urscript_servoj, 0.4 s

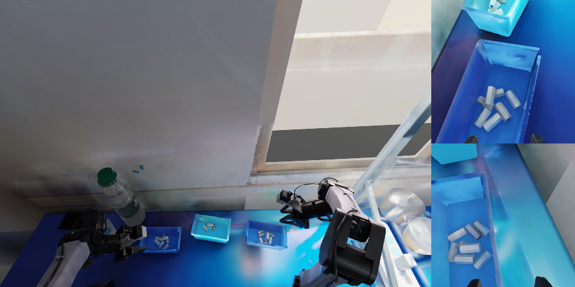R joints -26 91 58 -67 -42 -99, 255 -304 113, 18 67 -72, 94 -33 -7, 39. L joints 11 57 31 -53 49 85, 176 219 111, 26 -72 -65, -96 -25 -11, 39. Camera -109 -50 892, 70 0 -71, -3 -100 -2
servoj([-0.4625, 1.5819, 1.0057, -1.1654, -0.7306, -1.7258]) # right
rq_move(147) # right
servoj([0.1835, 0.9908, 0.5329, -0.9212, 0.8635, 1.4839]) # left
rq_move(148) # left

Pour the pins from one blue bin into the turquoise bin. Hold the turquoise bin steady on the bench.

servoj([-0.4590, 1.5952, 0.9975, -1.2035, -0.7823, -1.7445]) # right
rq_move(149) # right
servoj([0.1834, 0.9858, 0.5302, -0.9428, 0.9015, 1.4921]) # left
rq_move(149) # left
